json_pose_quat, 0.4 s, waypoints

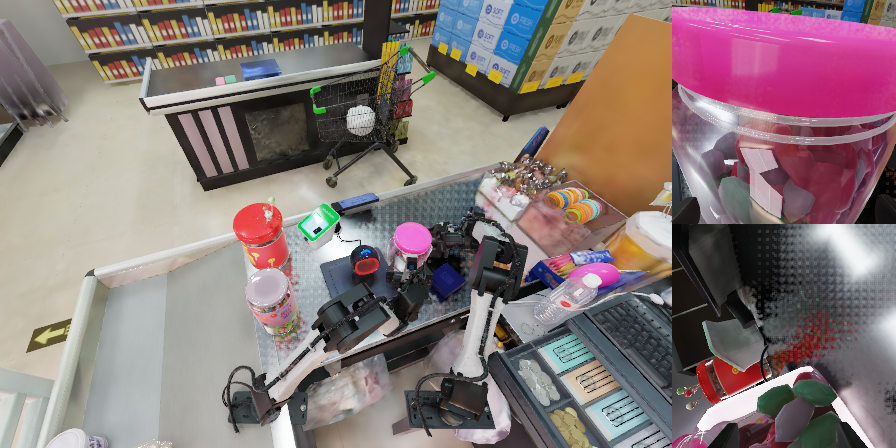R 504 -248 47, 32 87 -39, -39 -25 -89, 54. L 399 -184 56, 98 -19 -8, -18 -98 10, 94. Camera -90 42 842, 64 2 -76, 1 -100 -2
{"right": {"position": [0.504, -0.248, 0.047], "rotation": [0.554, -0.790, 0.260, -0.018], "gripper": 0.054}, "left": {"position": [0.399, -0.184, 0.056], "rotation": [0.098, 0.735, -0.034, 0.670], "gripper": 0.094}}

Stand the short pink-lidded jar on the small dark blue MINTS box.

{"right": {"position": [0.502, -0.247, 0.056], "rotation": [0.557, -0.788, 0.261, -0.016], "gripper": 0.055}, "left": {"position": [0.398, -0.181, 0.062], "rotation": [0.108, 0.729, -0.034, 0.675]}}
